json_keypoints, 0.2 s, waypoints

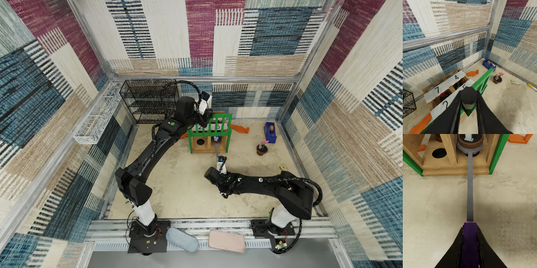R 268 -57 64, 70 2 -71, -1 -100 -3, 21. L 433 -4 382, 67 -66 -35, -70 -72 1, 22. Camera -124 30 897, 64 1 -77, -1 -100 -2
{"right": {"points": [183.4, -59.0, 149.4, 268.1, -36.0, 64.9, 267.8, -77.0, 63.5]}, "left": {"points": [353.2, 74.4, 424.7, 418.6, -19.3, 382.6, 448.0, 10.8, 382.1]}}

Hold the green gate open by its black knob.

{"right": {"points": [183.1, -59.4, 162.5, 270.1, -44.8, 80.5, 269.8, -64.8, 79.1]}, "left": {"points": [353.2, 74.5, 424.7, 426.3, -11.4, 382.6, 440.3, 2.9, 382.4]}}
